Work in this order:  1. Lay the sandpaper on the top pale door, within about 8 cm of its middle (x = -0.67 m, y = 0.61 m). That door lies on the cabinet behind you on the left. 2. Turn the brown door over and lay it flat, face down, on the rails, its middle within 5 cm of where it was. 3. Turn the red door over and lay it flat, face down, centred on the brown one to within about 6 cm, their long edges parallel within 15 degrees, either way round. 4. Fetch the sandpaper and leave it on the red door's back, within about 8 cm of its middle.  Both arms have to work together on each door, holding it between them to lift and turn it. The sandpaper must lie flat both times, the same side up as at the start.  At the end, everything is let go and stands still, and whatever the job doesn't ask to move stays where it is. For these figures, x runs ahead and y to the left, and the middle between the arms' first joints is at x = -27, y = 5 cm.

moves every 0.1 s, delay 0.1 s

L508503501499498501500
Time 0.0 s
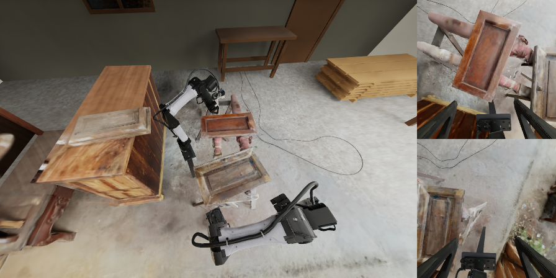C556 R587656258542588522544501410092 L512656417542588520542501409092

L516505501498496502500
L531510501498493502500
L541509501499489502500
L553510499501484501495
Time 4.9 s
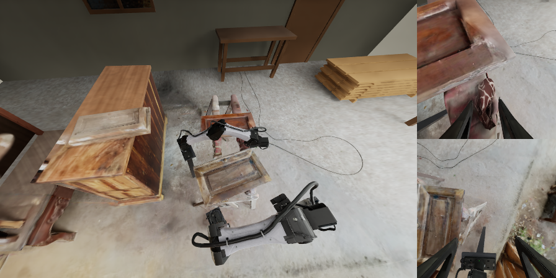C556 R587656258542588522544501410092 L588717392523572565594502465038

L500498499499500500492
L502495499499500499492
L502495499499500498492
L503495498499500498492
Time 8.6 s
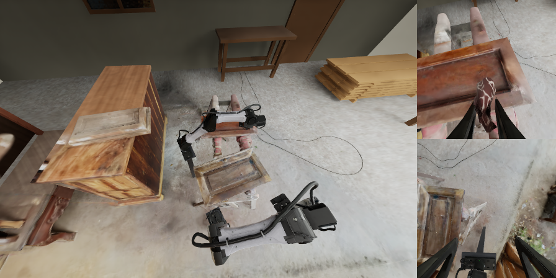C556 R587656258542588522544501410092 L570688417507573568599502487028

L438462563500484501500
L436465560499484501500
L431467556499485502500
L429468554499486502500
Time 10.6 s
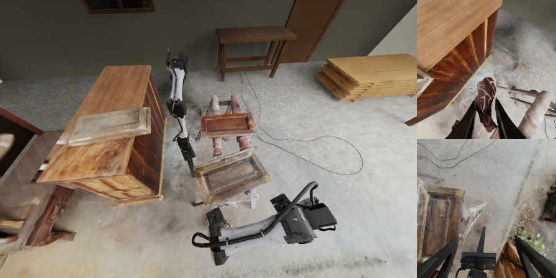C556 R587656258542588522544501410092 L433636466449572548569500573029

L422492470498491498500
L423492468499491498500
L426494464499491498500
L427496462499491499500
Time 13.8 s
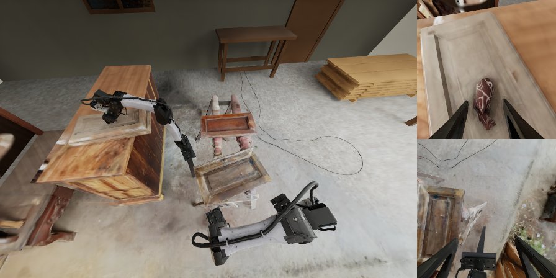C556 R587656258542588522544501410092 L335657391432573507510500599055

L504492500
L508485499
L512473498
L513459499501500504500
L511460499501500504500
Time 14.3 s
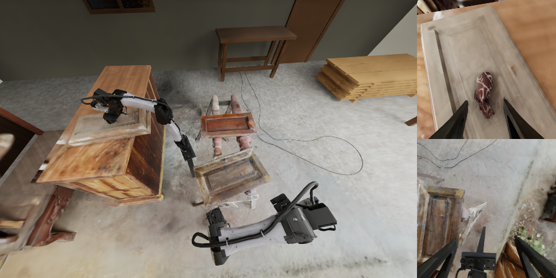C556 R587656258542588522544501410092 L339653391435575507510500599055

L509466499500500504500
L503478499
L499490500
L498497500
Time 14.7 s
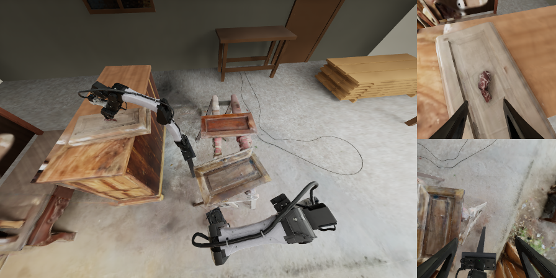C556 R587656258542588522544501410092 L342645390432573507510500599055

L498498500
L498498500
L498498500
L497499500
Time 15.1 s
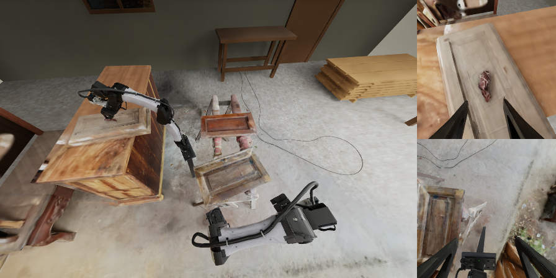C556 R587656258542588522544501410092 L342644390432573507510500599055

L497502500
L497504500
L497505500
L497504500
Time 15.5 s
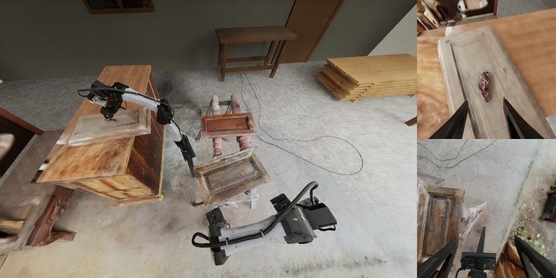C556 R587656258542588522544501410092 L341643390432573507510500599055

L499502500
hold
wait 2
R499504500500502502500 L507499506500501499500
R499508500501504505500 L514499512500503498500
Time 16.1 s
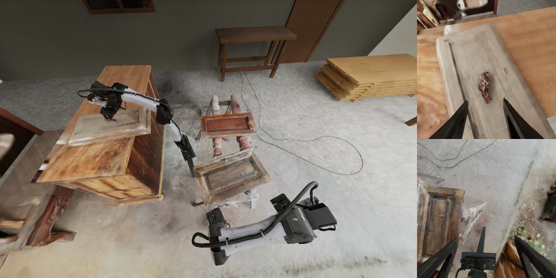C556 R587656258542588522544501410092 L341644390433573507510500599055

R497515499501508509500 L526497521500505497500
R496522499502511513500 L536494530501507497500
R494529499502515517500 L553491538501510496500
R493532500502517519500 L564491541502511495500
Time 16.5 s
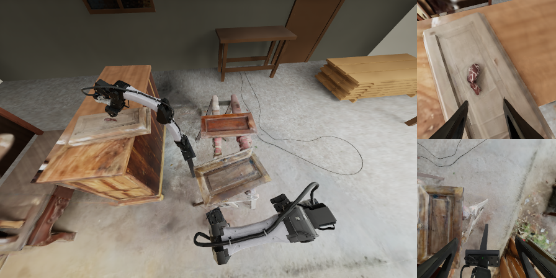C556 R586661257534592520537507407092 L351645399439578512519500598055

R492536501502520522500 L574495545502514493500
R490537502502523523500 L577499545503515492500
R488539503501525524495 L581503543504516491500
R486539504500526525495 L582506540505516490500
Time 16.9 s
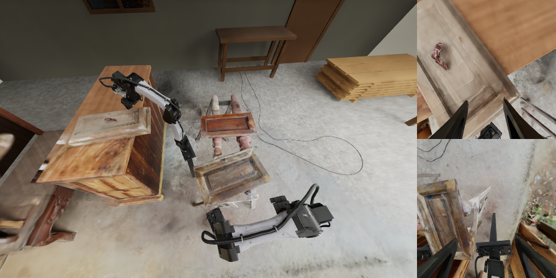C556 R584671257517597517518514403091 L372644413448583522536498593055

R485539505499526526494 L585509536505517489505
R484539506499527526500 L586512534506518487505
R483537507499527526500 L588517530505520485500
R481535509499527526500 L590520527505520483500
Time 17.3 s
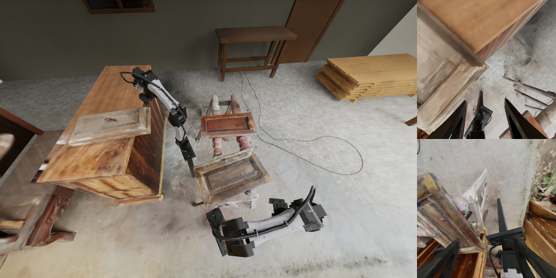C556 R580683257495599513489512401084 L400646426463587534556491582060

R481534511498527526495 L591523522504520480500
R480533511497528526495 L592524517503520479500
R478531512496528526495 L593526511502521477505
R477529513496527527500 L594527508500521476505
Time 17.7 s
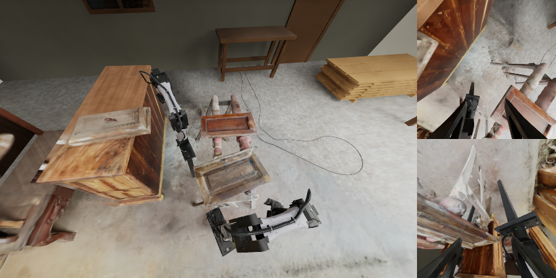C556 R574696259470594514459500409079 L433654435493590542576477561062

R477527514495527527500 L594526503500521476500
R477525514495527527500 L595526499498522476500
R476523514494527528495 L594527491496522475500
R476521514494526528495 L594527486495522475500
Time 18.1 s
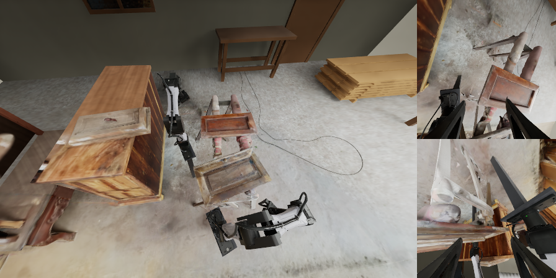C556 R568704262452586518442484420076 L460661437520589541584462540064

R477519514493526528495 L593527479493522476505
R477517514493526528500 L592526473492522477505
R478515514492526529500 L589527466490522478500
R479513515492526529500 L586527461489522479500
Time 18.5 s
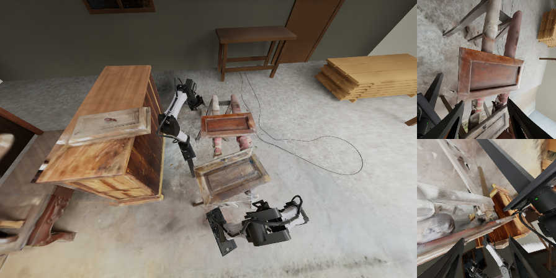C556 R560712265433569527433458439071 L495671433553581527581443513069

R480511515491526530500 L582528454489522481500
R481510514491526530500 L578530450488522483500
R482508514491525530495 L573535445488522485500
R483507515490525530495 L568539442488521487500
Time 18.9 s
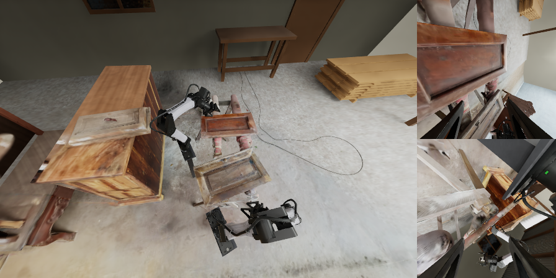C556 R555715268423553536436436457070 L520676423572569511570429494069

R485505515490524530500 L561544436488521489500
R487504515490524530500 L556547433489521490500
R489503514490522529500 L546552430490520492500
R490502514491521528500 L538557429492519494500
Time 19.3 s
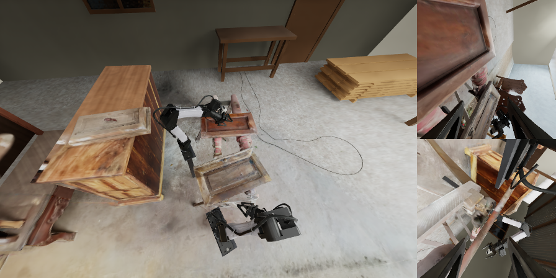C556 R549718272420534549451416476066 L545687406584554490551417479069

R492502513491519526500 L524557433494516496500
R494501512492518525500 L515557439495514498500
R496500510493516523500 L505552449497511499500
R496499509493515521500 L500548457498508500500
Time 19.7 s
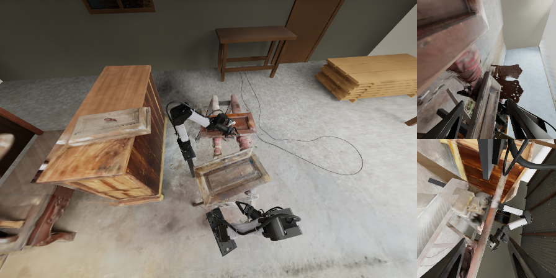C556 R546719275422518560470405490066 L557701385586543472535411471069

R497498508494512518500 L495541467499506500500
R498498507494511516500 L493536473500504501500
R499499506495509514500 L491530480500503502500
R499499504495508513500 L490524483
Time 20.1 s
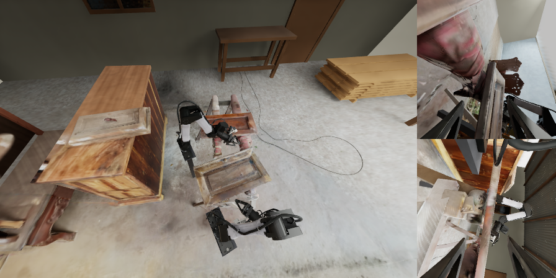C556 R545719277427510567483401497066 L559711375585539466528410467069

R499499503496506510500 L490517489
R500498502497504507500 L491512493
R500498501498503506500 L491510495
R499498501498502505500 L492509495
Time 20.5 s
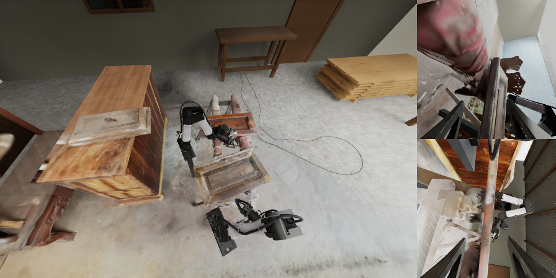C556 R545719278429508570488401499066 L559714373585540465528410466069

R499498501498502505500 L491509495
R499499501499502504500 L491509495
R500499500499501503500 L493507496
L497504497
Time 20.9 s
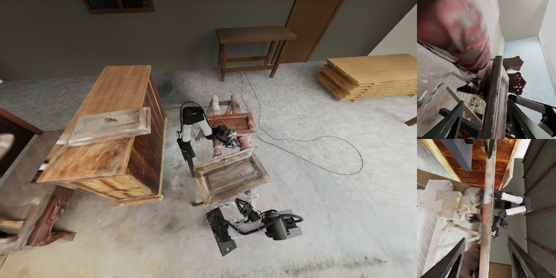C556 R545719278430507571491400501066 L557716372584541465530411467069

L498502499
L499501500
hold
hold
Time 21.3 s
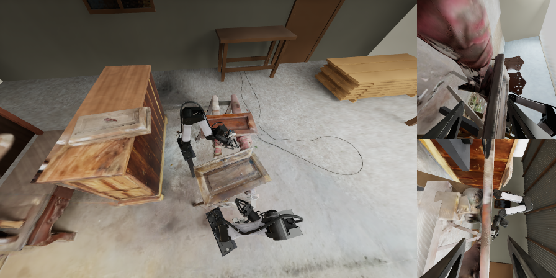C556 R545719278430506571493400501066 L557717372584542465531411467069

hold
R499503501 L501498499500501499500
R498507501 L501496498499501498500
R497506504 L501496495497502498500
R497505506 L501499491495504499500
R496503509 L500502486492507499500
R493503511501500500500 L500502481490509499500
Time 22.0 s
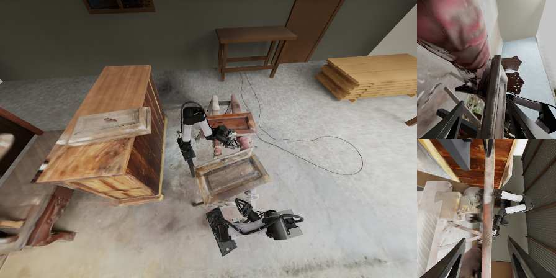C556 R545720278431505572494400502066 L558716371585538464528409469069

R491503513 L499501479490510499500
R492503514 L499500478490511499500
R492503514 L500498478490512498500
R492502515501501499500 L500498478490512497500
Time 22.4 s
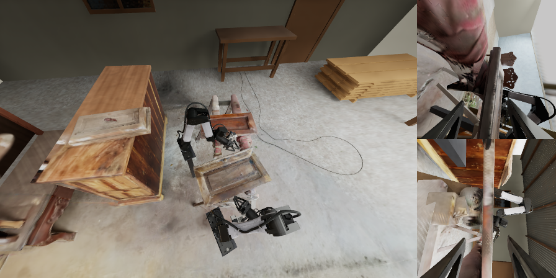C556 R542720282430504572495400501066 L558717367583533455523406475069

R492502514501501499495 L501497478491513497500
R492502514501501499495 L501497479492513497500
R492502514501501499494 L502495479493513495500
R492501514 L503493480495513494500
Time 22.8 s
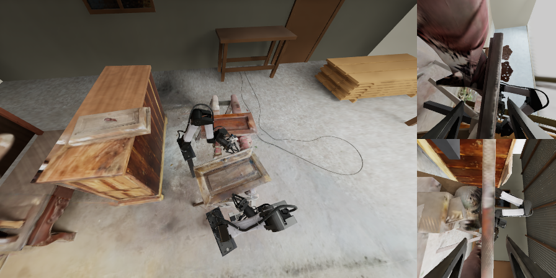C556 R540720285431504572496400501061 L557718361579526444519404480069

R495501511 L503495484496510496500
R496502509501501499500 L502494486497509496493
R495502508 L503494487497509495493
R494502509 L502495487498509495500
